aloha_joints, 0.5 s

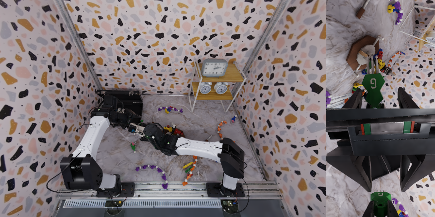R joints 67 107 80 5 29 -34, 285 168 229, 76 55 -34, 60 -42 68, 15. L joints 0 81 73 -55 42 -54, 317 195 229, 33 -68 -65, 55 -42 72, 48. Camera -129 62 879, 64 -2 -77, 0 -100 2
[0.002, 1.417, 1.275, -0.968, 0.733, -0.948, 0.51, 1.169, 1.859, 1.393, 0.083, 0.506, -0.589, 0.16]

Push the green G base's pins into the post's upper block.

[0.109, 1.319, 1.464, -1.383, 0.751, -0.832, 0.30, 1.025, 1.767, 1.326, -0.007, 0.302, -0.708, 0.00]
